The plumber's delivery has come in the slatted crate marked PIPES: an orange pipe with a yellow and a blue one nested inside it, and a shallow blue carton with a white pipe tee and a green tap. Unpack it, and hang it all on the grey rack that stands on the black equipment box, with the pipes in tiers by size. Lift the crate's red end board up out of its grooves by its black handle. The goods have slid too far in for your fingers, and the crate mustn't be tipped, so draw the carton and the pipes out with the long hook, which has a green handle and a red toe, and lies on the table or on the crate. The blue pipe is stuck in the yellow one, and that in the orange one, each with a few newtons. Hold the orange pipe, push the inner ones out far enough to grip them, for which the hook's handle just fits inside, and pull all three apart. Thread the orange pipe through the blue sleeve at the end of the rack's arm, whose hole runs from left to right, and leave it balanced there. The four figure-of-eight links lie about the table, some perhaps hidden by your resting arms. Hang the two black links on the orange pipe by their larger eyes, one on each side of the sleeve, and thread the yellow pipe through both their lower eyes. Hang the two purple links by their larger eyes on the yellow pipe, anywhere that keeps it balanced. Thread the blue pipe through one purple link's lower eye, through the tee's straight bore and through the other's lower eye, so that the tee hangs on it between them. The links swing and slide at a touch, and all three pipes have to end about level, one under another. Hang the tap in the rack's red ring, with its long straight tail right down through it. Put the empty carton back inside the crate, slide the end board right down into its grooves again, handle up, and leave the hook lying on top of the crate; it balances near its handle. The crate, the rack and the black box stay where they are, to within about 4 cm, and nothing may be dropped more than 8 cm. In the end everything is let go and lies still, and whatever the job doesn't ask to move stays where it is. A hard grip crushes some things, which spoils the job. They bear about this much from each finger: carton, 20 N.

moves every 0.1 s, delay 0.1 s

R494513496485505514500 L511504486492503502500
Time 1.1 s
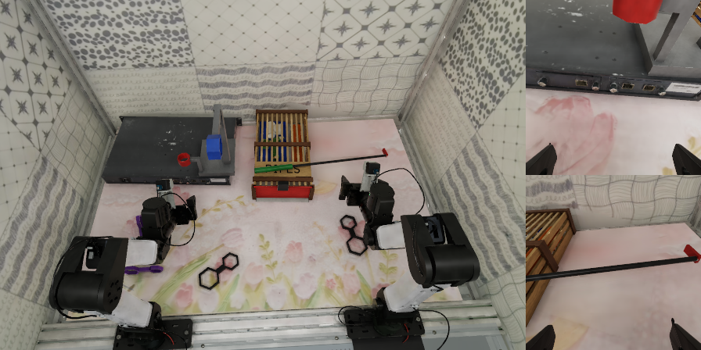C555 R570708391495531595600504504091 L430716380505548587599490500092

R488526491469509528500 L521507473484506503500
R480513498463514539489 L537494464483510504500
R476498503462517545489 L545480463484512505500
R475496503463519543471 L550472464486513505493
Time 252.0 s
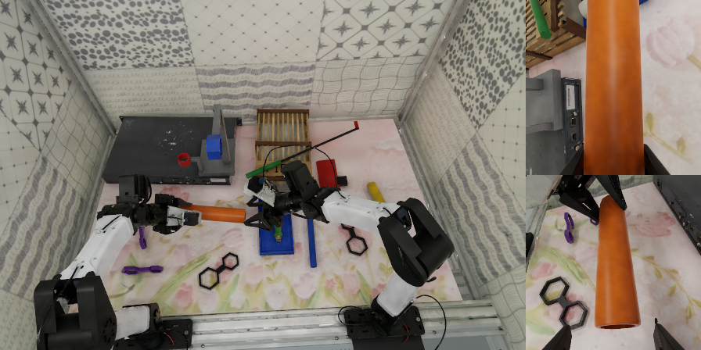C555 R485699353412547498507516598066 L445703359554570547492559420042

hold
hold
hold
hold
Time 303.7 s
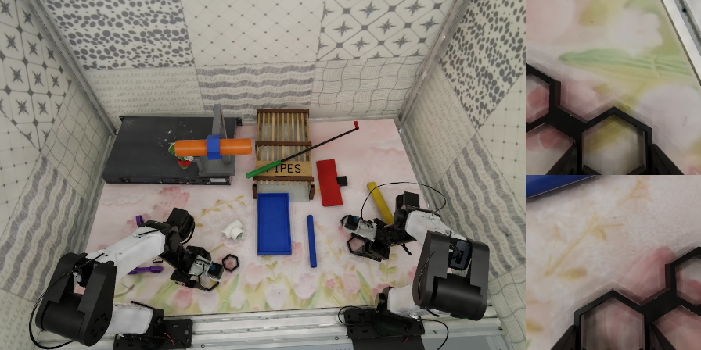C555 R567726340453588513531503595056 L457727316545588483465500406056

R498467499501500502490 L502464506501499499490
R499468503502500502490 L504465510503499499490
R498478503500503503490 L503474505500499499490
R498486502498507504490 L502482499497498499490
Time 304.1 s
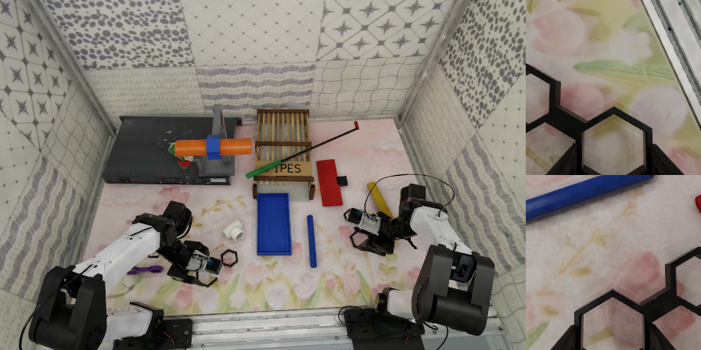C555 R567718341454588514531501595056 L458719318545588486465503406056

R487483507494521508490 L496477500489487498490
R478474516492534512490 L493467504483476496490
R465459528492545517490 L489451516478462493490
R459448538493553522490 L488442522474454490490
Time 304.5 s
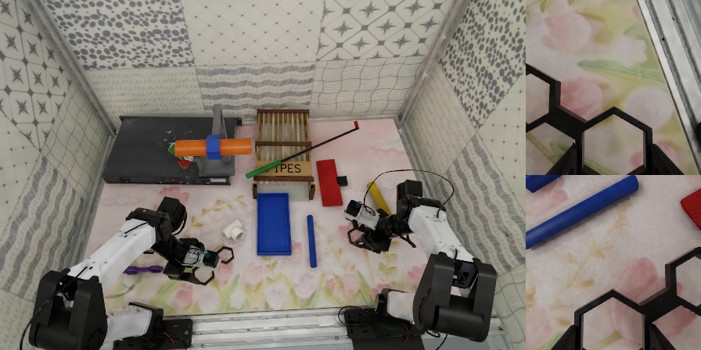C555 R561713343453587518552511585056 L455712320549586485482493402056

R455442543493554528490 L487438524471451488490
R454440545492553532490 L487438523468451487490
R454440545490550536490 L487438525467452485490
R453438545489546539490 L486437527466452483490
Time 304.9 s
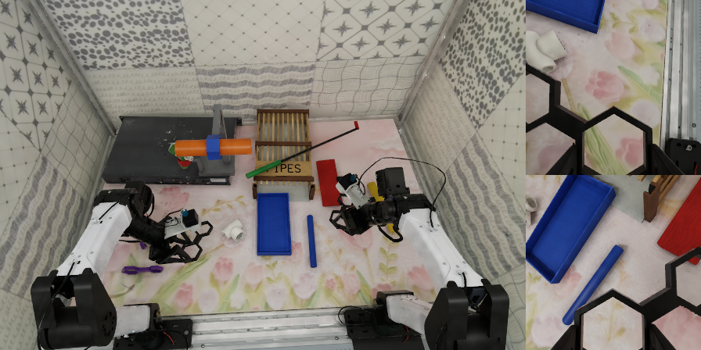C555 R547699352447579531578530555056 L448697329561579493524473407056

R454436544488542542490 L485438534468450482490
R453435543487538545490 L484440539469449481490
R453436542484533547490 L486440540469448478490
R452435540482529549490 L488440539468447476490
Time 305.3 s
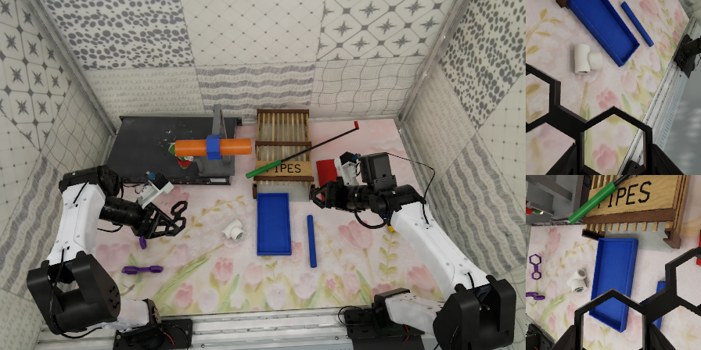C555 R533684362437566542576563514056 L440681341572569508558447439056

R451433539480523550490 L488438538467448472490
R450430536479519551490 L486435538468450468490
R451430534478514550490 L485439544466456464490
R452430532477511549490 L484445548465462461490
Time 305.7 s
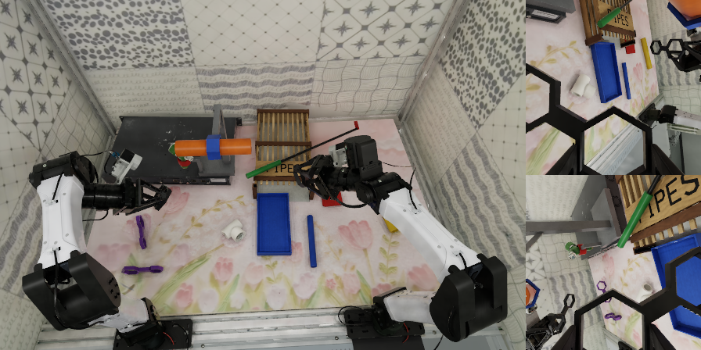C555 R518670373424547546537588472056 L433663354577555531560420495056

R453437530481507542490 L485461562464470460490
R453444526485504536490 L484473572464475460490
R458459516495500523490 L496481569468479464490
R464470508502498513490 L507484563473481469490
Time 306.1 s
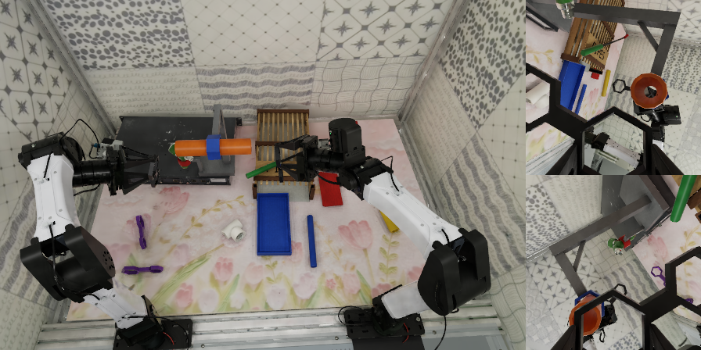C555 R506661380417534544508586450056 L427658371584540537528410534056

R478476504506498507490 L521483536484489480490
R489477506508499505490 L526483517494494488490
R497478509509501505490 L516480506502497494490
R499479509510500504490 L507477503506498496490
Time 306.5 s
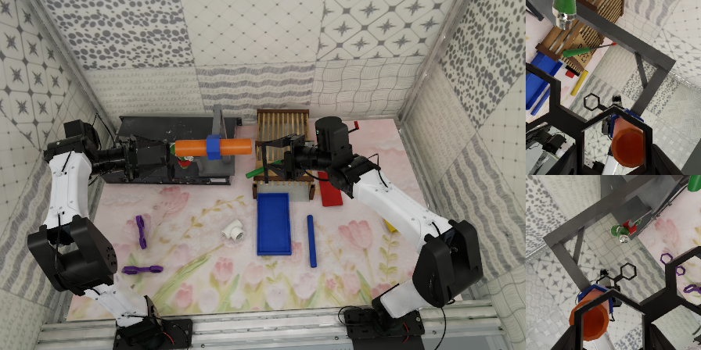C555 R499659379414531541504584445056 L435661380587532538506418557056

R498480508510500504490 L499479506507498498490
R498481507510500503490 L497485505506499498490
R499482507509500503490 L498486503505499498490
R499486505507500502490 L498487502505500498490
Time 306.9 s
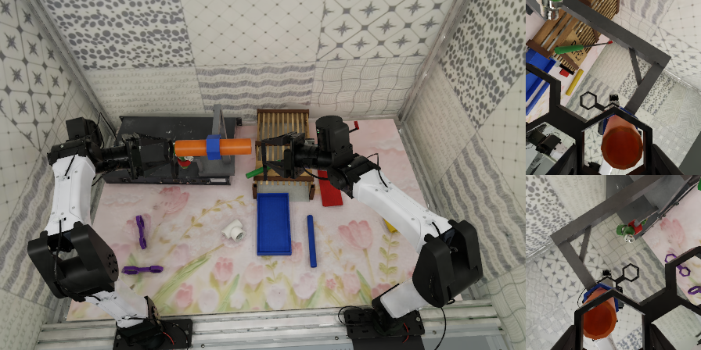C555 R499657380414527542502586449056 L435658381587531539504417555056

R500491503505499501490 L498488501505500499490
R500496501 L498490500504500499490
L498491500503500500490
L499493500
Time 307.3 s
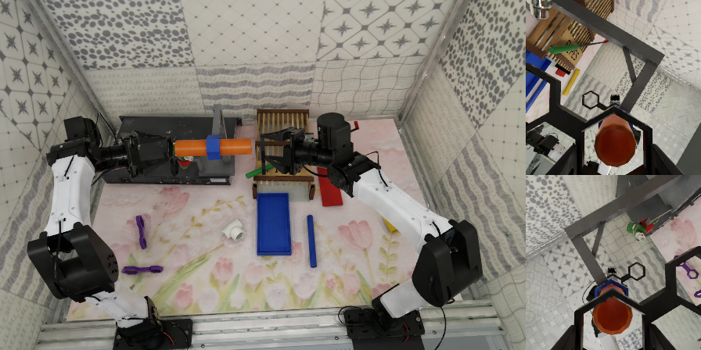C555 R498654381413524543501588453056 L435656382587528540503415553056

L499496500
L500498500
hold
hold
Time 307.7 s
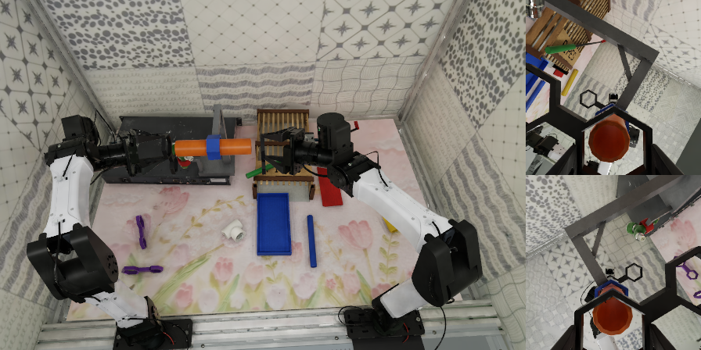C555 R498654381413524543501588453056 L435655382587528541503415552056

hold
hold
R500502499
R500502499
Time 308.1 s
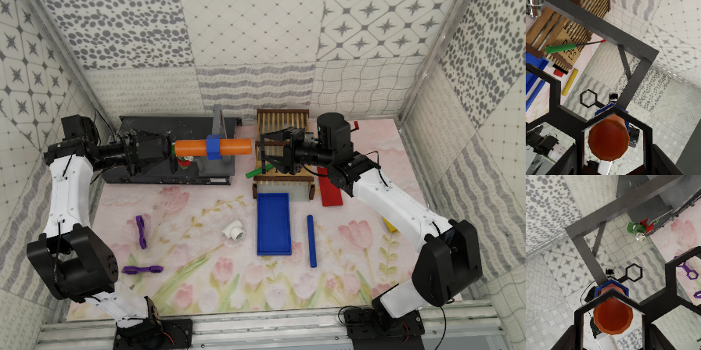C555 R498654381413524543501588453056 L435655381587528541503415552056

R500502499
hold
hold
hold
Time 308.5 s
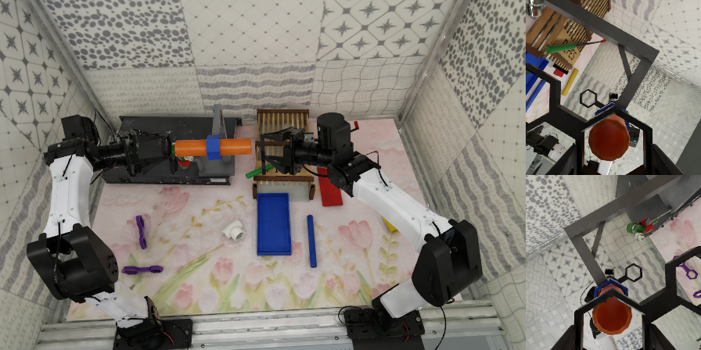C555 R498654381413524543502588453056 L435655381587528540503414552056

R496501501499501501490 L502501500
R494501501 L504502499500499499490
R492501502 L506503499
R490499503 L508503498499498498490
R489497503500502502490 L508503499
R490495504501502503490 L508504500
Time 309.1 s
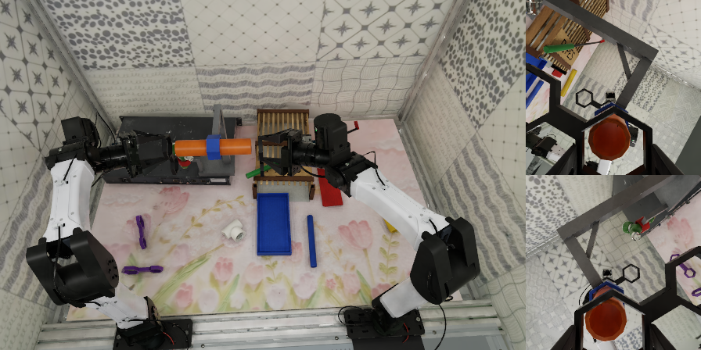C555 R496656381413526541502587451056 L436655381587527542501414551056

R494494504501503503490 L505504501
R496494504502503502490 L503505502
R497494504502503502490 L502506501
R498494503502502502490 L502506501
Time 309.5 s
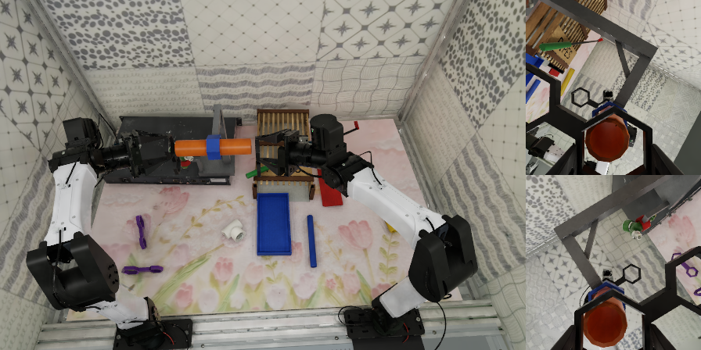C555 R495656381413525542501587450056 L437654381587526542501414551056

R498494503502502502490 L502506500
R498495503 L502505500
R498496502 L501503500
R499498502
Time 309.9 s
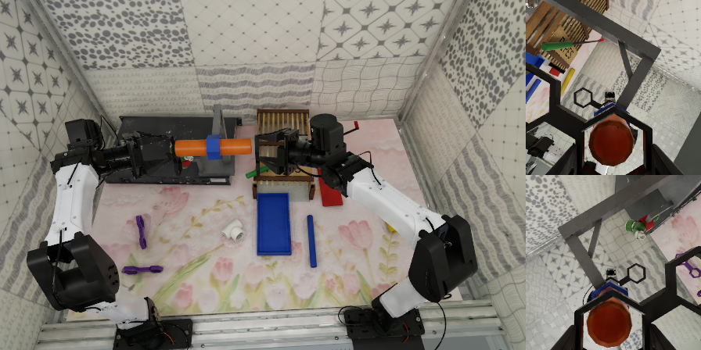C555 R495655382413523543500587451056 L438656381587526542500415552056

R500499501
hold
hold
hold
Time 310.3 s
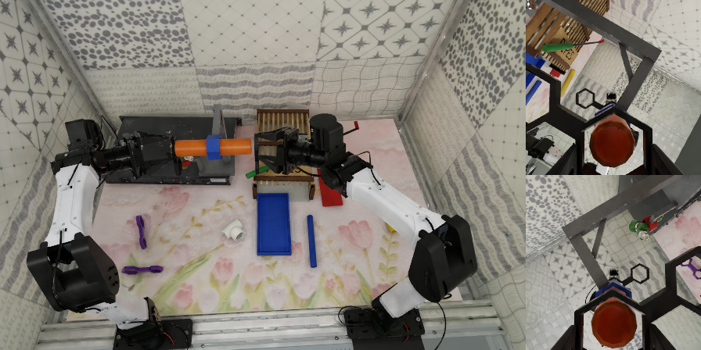C555 R495654382413523544499588452056 L437656381587526543501415552056

hold
R496502500 L504500500500500499490
R492502500499500499490 L508500501
R491502501 L509499501
R491500501 L508497502
R493498501 L507498501
